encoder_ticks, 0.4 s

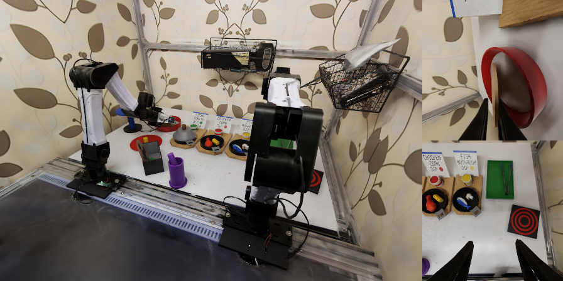R joints 4 55 56 -56 2 3, 251 -297 201, 56 0 -83, 0 -100 0, 68. L joints -1 104 43 30 -1 90, 462 302 65, 85 0 -52, -52 1 -85, 15. Camera -390 -300 533, 80 29 -52, 34 -94 0
2091,2678,2681,1407,2074,2082,68,2034,3231,2533,2393,2042,3076,15

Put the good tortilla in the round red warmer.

2091,2678,2681,1407,2074,2082,68,2032,3256,2721,2055,2041,3074,40
